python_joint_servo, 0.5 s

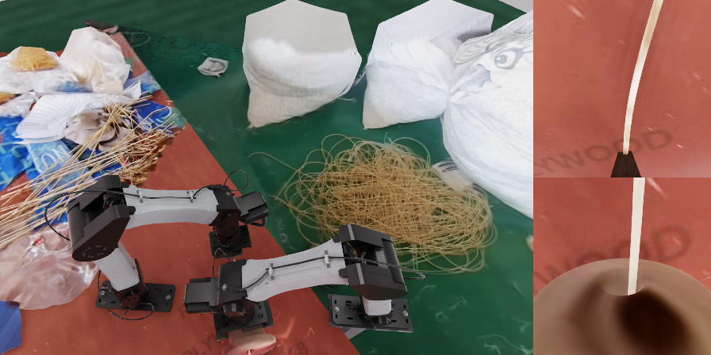R joints 96 105 75 -62 -10 78, -64 9 64, -18 -5 -98, 30 -95 -1, 81. L joints -61 96 60 -56 7 -77, 116 60 46, -13 -4 -99, 29 -96 0, 2. Camera -185 -45 869, 57 3 -82, 6 -100 1
right.servo_j([1.677, 1.835, 1.308, -1.075, -0.178, 1.370])
right.gripper.move(0.081)
left.servo_j([-1.058, 1.676, 1.048, -0.969, 0.130, -1.348])
left.gripper.move(0.002)

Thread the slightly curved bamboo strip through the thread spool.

right.servo_j([1.673, 1.853, 1.279, -1.054, -0.195, 1.354])
right.gripper.move(0.075)
left.servo_j([-1.127, 1.662, 0.993, -0.937, 0.146, -1.446])
left.gripper.move(0.000)
